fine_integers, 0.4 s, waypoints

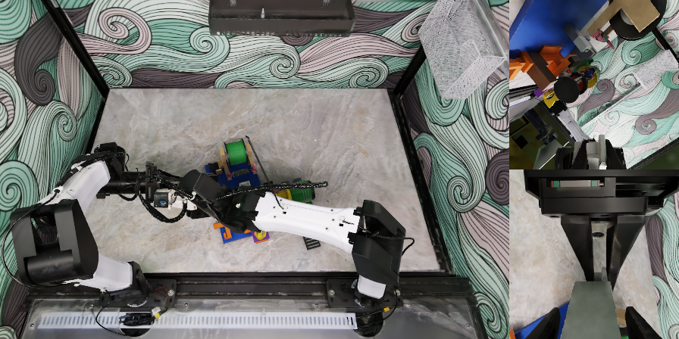R 233 160 192, 54 56 -63, 78 -6 62, 58. L 256 189 177, 15 -95 -29, 78 -7 63, 14. Camera -90 0 890, 48 -1 -88, 0 -100 1
23251,15957,19210,18163,21158,13371,5756,25598,18871,17712,16590,9174,-4843,1402

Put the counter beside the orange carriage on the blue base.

23183,15976,19178,18230,21055,13434,0,25608,18880,17710,16664,9174,-4897,0
